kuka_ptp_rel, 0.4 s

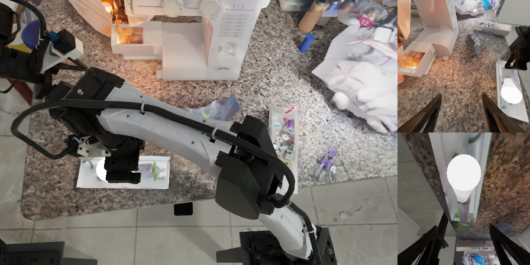R joints 61 135 126 -92 4 -25, 207 48 98, -3 -19 -98, 100 -6 -2, 88. L joints -1 105 77 -47 53 69, 378 165 151, 15 -80 -58, -98 -19 2, 68. Camera -1 -6 697, 41 -13 -90, -6 -99 12

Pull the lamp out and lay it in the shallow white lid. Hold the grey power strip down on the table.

R: PTP_REL {A1 -0.07, A2 0.37, A3 0.52, A4 -0.33, A5 -0.02, A6 0.22}
R: GRIP(91.8)
L: GRIP(68.1)
